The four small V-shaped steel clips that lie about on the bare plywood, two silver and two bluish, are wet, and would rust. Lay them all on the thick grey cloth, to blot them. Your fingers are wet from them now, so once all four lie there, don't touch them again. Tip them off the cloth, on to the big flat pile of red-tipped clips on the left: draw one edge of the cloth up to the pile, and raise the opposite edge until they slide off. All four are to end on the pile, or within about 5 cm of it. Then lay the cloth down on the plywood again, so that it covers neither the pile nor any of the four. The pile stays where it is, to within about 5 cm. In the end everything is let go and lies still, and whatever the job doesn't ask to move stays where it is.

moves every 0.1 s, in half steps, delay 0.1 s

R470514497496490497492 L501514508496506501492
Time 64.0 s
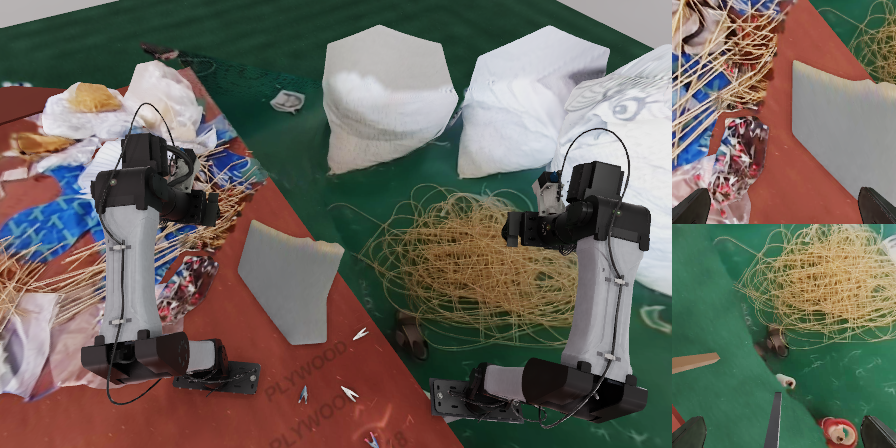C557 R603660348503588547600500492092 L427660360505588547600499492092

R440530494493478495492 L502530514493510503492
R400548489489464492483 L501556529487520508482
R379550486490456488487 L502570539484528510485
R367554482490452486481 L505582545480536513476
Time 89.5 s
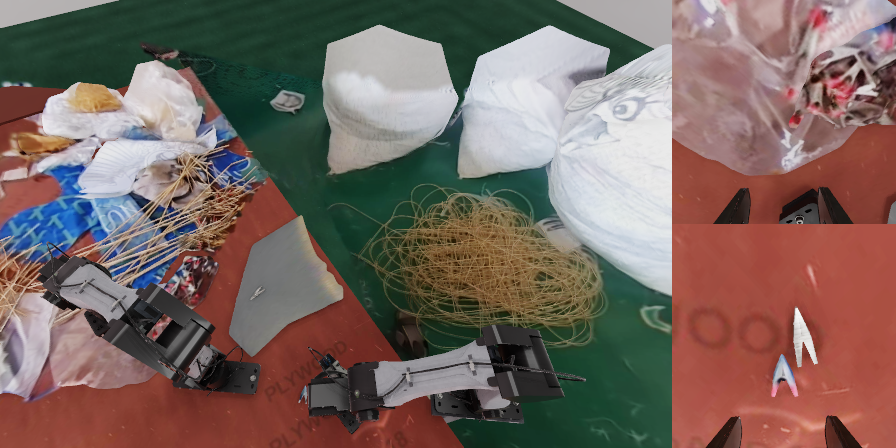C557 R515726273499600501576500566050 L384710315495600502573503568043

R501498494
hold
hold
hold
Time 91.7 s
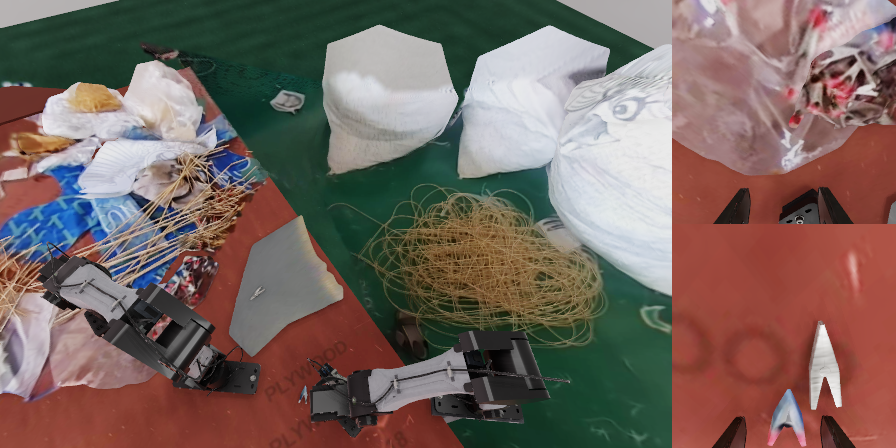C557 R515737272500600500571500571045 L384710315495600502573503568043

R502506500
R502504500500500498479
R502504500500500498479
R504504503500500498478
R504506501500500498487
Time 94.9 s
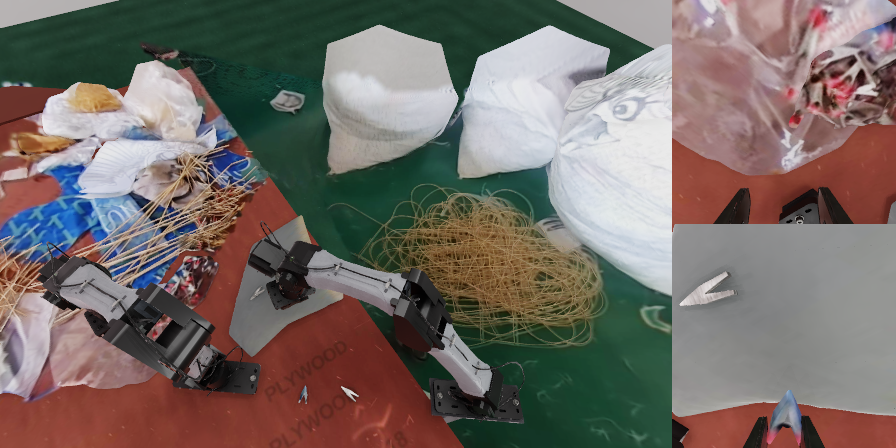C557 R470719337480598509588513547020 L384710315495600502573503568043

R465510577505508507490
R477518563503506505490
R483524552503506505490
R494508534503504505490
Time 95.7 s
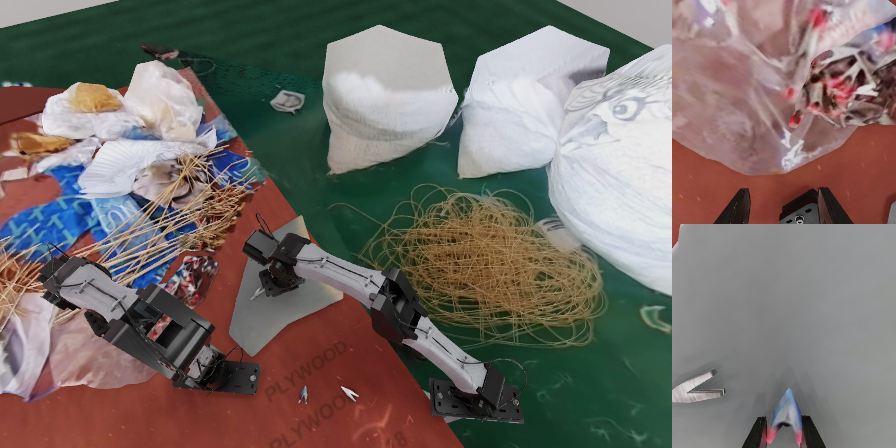C557 R465727346480597511589513544032 L384710315495600502573503568043

R498476522503504507500
R501478518503502505500
R500480512
R503490505
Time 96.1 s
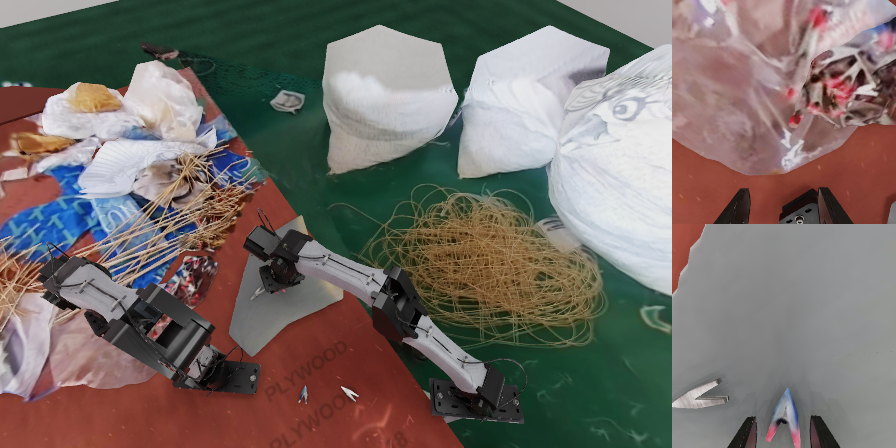C557 R464726349478597512589515543033 L384710315495600502573503568043

R500492498
R500492498
R500492500
R498492500
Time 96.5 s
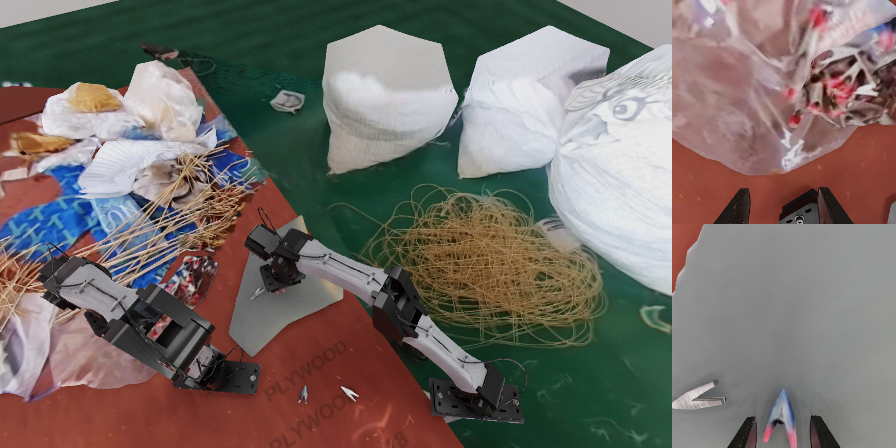C557 R465726349478597512589515543033 L384710315495600502573503568043

R498492500
R498496500
hold
hold
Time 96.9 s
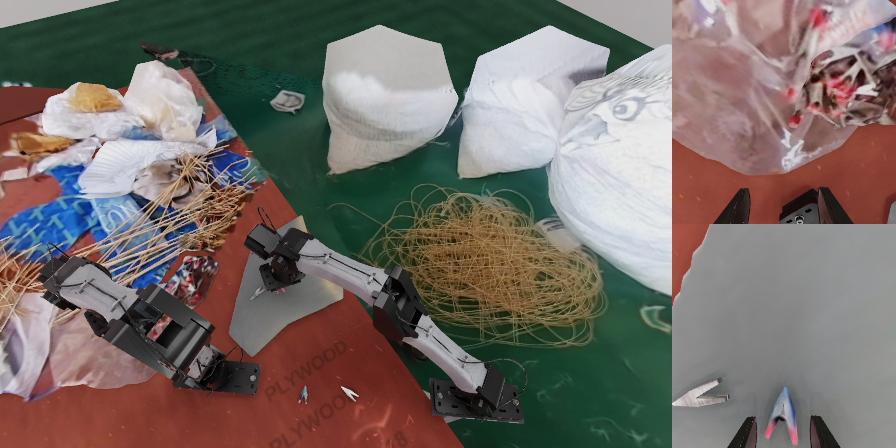C557 R465725349478597512589515543033 L384710315495600502573503568043

R513476482500498498500 L496474489
R524452465499494496500 L493448479
R555442424497484491500 L467444442503472509500
R575432393500474490500 L442452413505446519500
R584444364500466490507 L445476395503436519506
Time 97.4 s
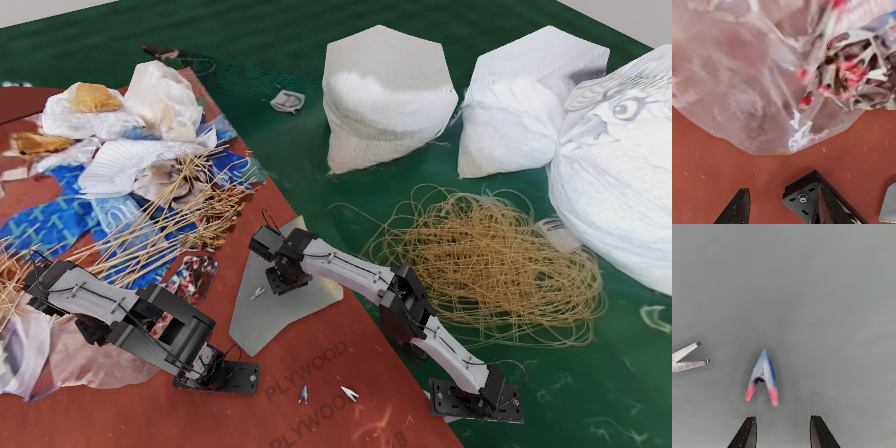C557 R474720341484598508588510547033 L382705305497600500561502579043

R581462355500464490507 L450490398501438518506
R589486357498464488507 L456496422501452518500
R596500360498468486500 L468500440500466512500
R598502362498470486505 L483502469499482506500
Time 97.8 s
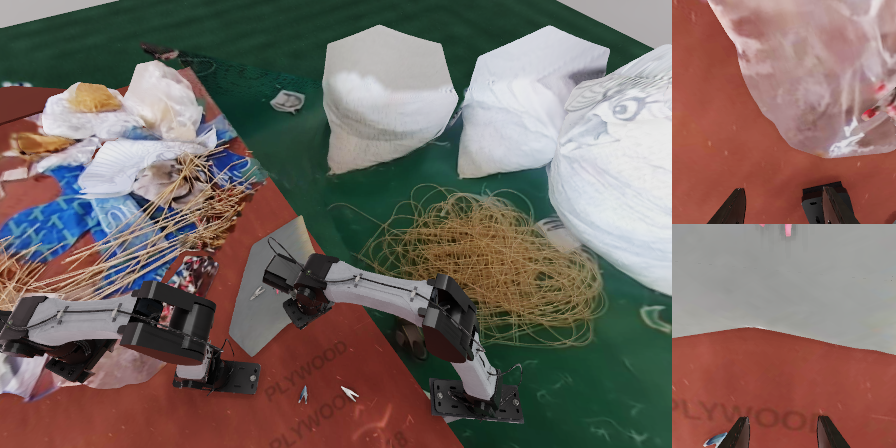C557 R489715316490599503578506563043 L375705290490599499535505594048

R596498362498470488500 L490502488499492504500
R595506366498466488507 L492502499
R597516368499462484505 L492502499
R586544387498472488500 L492502499
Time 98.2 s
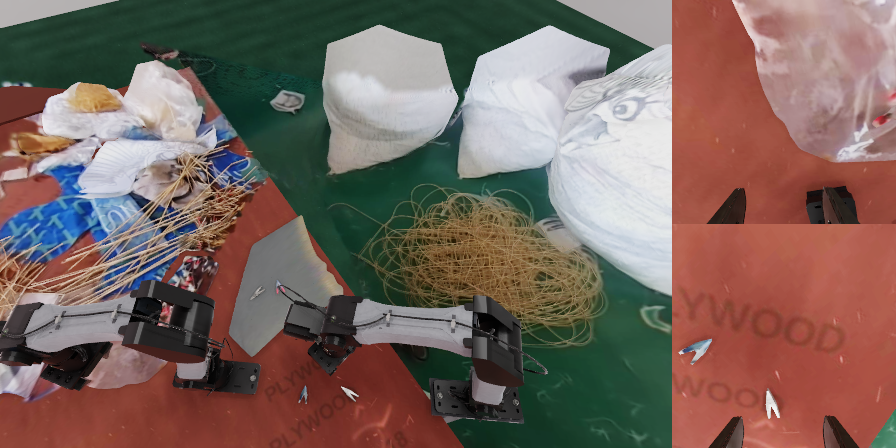C557 R505715293497600500564502576050 L375705289489599499532505595048

R575566405500484490500 L492502499
R552570442499494494500 L496504499
R536564466499500494500 L498504498
R521538485
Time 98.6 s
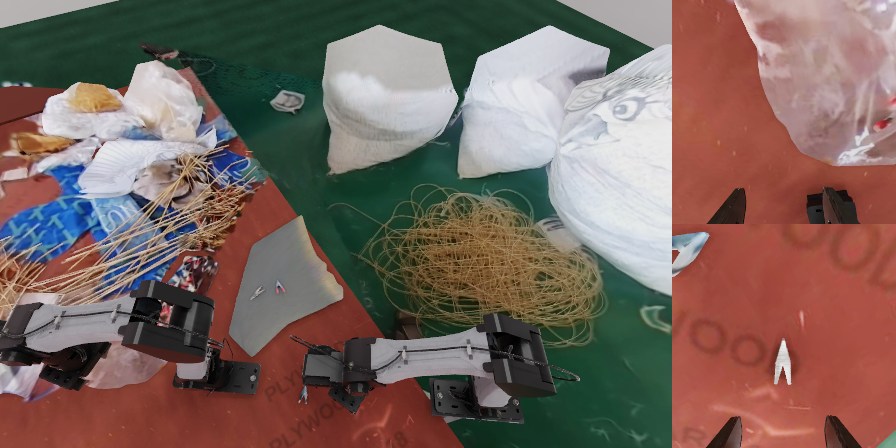C557 R513725281500600499556501583050 L374705289487599498531505595048

R518522489
R513514492
R513514492
R513514492
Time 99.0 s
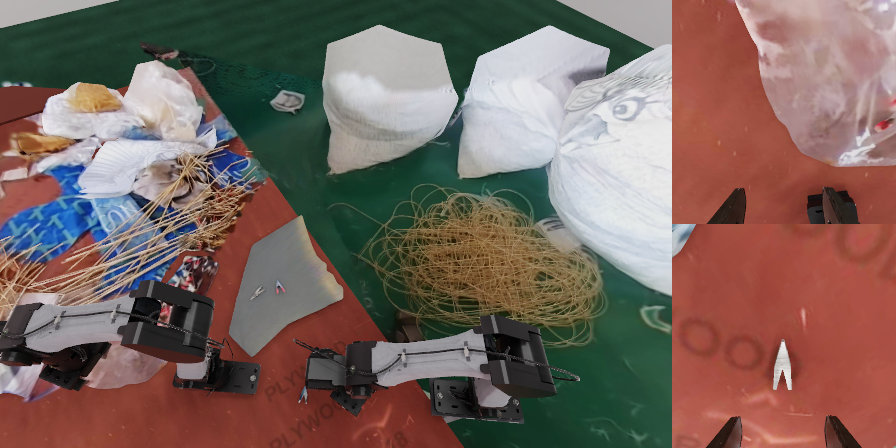C557 R513726281500600499556500583050 L374705288488599498531506595048

R513514492
R509508493
R505504497
hold
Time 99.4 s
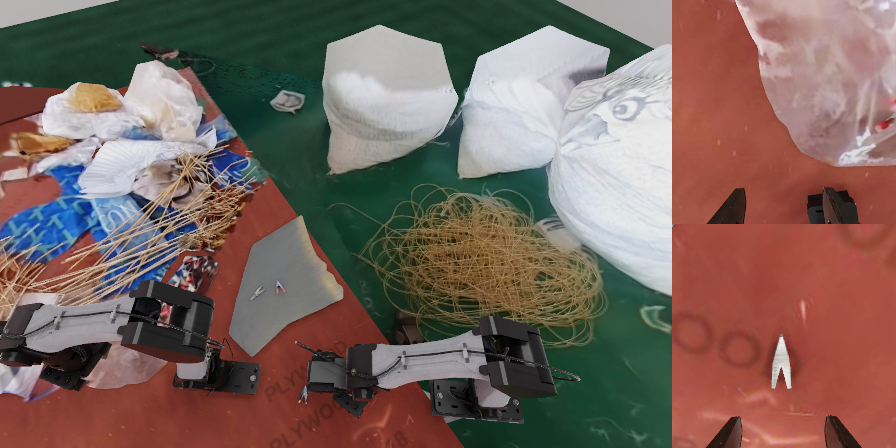C557 R515727280502600499557500582050 L374705288488599498531506595048

hold
hold
hold
hold
R489524504500500500489
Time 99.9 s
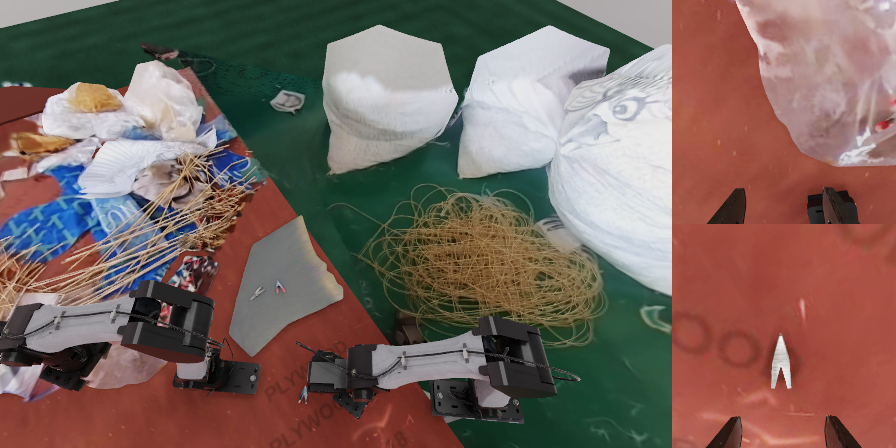C557 R515727280502600499558499582050 L374705288488599498531506595049

R478548510500498500489
R486562510501498496494
R505570509500498490500
R511548508500498490500
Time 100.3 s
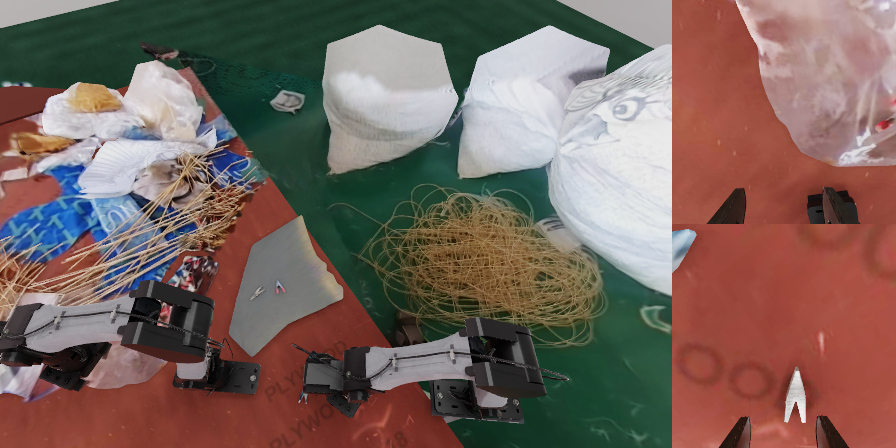C557 R511734280498600500558501582040 L374705288488599498531506595049

R509528508499498492500
R507516505501498494500
R505514507
R507514507
R505512505
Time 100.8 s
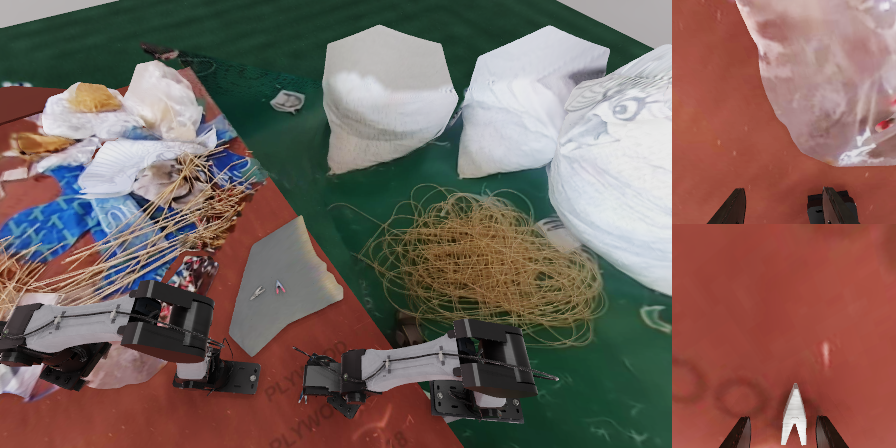C557 R511737280500600499557500582040 L374705288488599498531506595049

R503506505
R501504504
R501504504
R501504504500500498480
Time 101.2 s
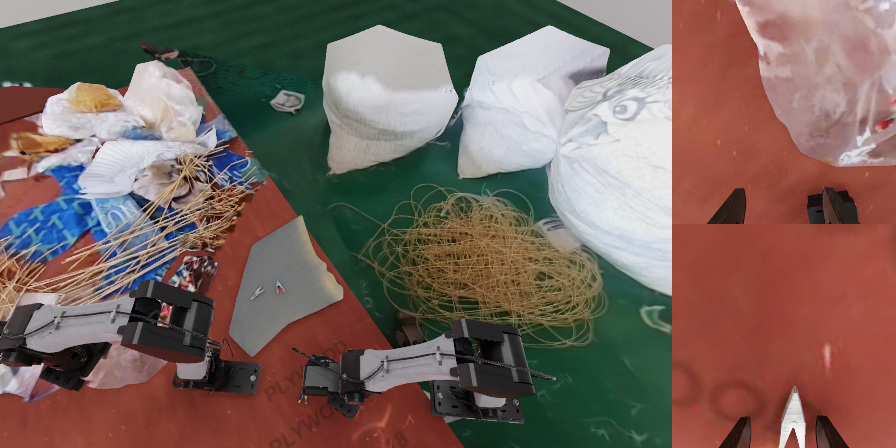C557 R512737280501600499556500583040 L374705288488599498531506595049

R503504505500500498480
R503502505500502498480
R503500505500502498488
R504500503500500498486
